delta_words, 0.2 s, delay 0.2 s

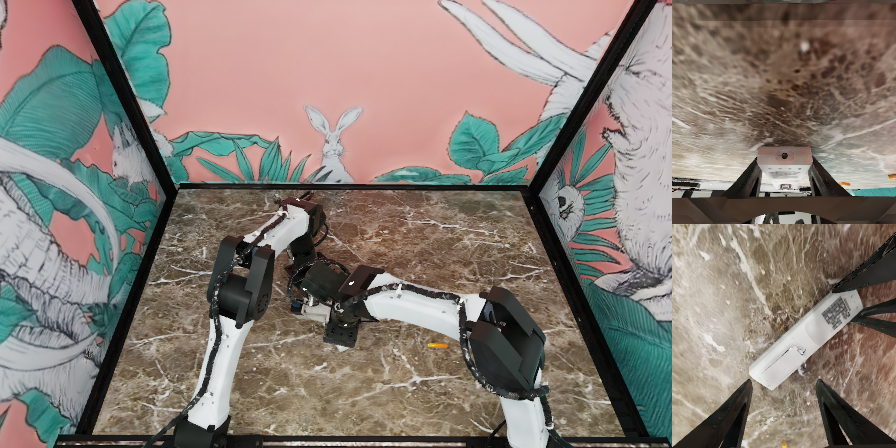R 12 816 365, -11 97 20, 18 -18 97, 66. L -50 864 474, 18 92 -34, 85 2 52, 47. Camera 881, 0 78 63, 100 0 0

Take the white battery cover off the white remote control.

R left 13 down 9 away 11 tipnear 5 cw 39 tipleft 8 close 16 L left 3 down 8 away 3 tipaway 1 cw 1 tipleft 1 close 18
